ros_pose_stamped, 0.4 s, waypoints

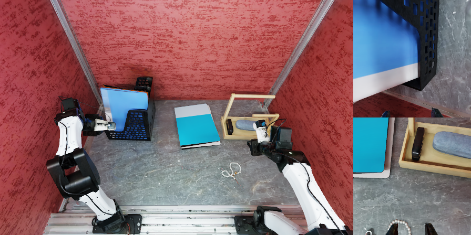R 308 -299 196, 67 12 -73, 16 -99 -1, 27. L 399 431 186, 50 -19 -84, -86 3 -52, 39. Camera -110 66 895, 63 -1 -78, 0 -100 2
right_pose: {position: {x: 0.3081, y: -0.2985, z: 0.1956}, orientation: {x: -0.927, y: -0.075, z: -0.366, w: 0.035}}
right_gripper: {position: 0.0268}
left_pose: {position: {x: 0.3985, y: 0.4312, z: 0.1857}, orientation: {x: -0.649, y: 0.708, z: -0.249, w: 0.127}}
left_gripper: {position: 0.0394}

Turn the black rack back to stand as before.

right_pose: {position: {x: 0.3081, y: -0.2985, z: 0.1956}, orientation: {x: -0.926, y: -0.076, z: -0.367, w: 0.035}}
right_gripper: {position: 0.0264}
left_pose: {position: {x: 0.3981, y: 0.4334, z: 0.1847}, orientation: {x: -0.651, y: 0.706, z: -0.247, w: 0.130}}
left_gripper: {position: 0.0402}
